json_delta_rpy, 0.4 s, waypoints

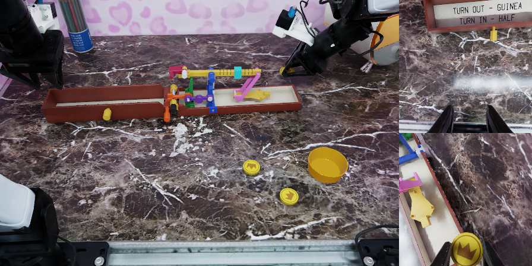R 440 -161 77, 29 56 -77, 90 -43 3, 33. L 246 318 192, 20 2 -98, 0 -100 -2, 37. Camera -219 45 540, 70 1 -72, 0 -100 -2

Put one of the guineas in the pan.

{"right": {"position": {"x": -30.2, "y": 14.2, "z": -7.3}, "rotation": {"roll": 1.1, "pitch": 2.5, "yaw": 16.1}, "grip": 0.29}, "left": {"position": {"x": 1.8, "y": -0.9, "z": 1.0}, "rotation": {"roll": -1.0, "pitch": 0.1, "yaw": -0.3}}}
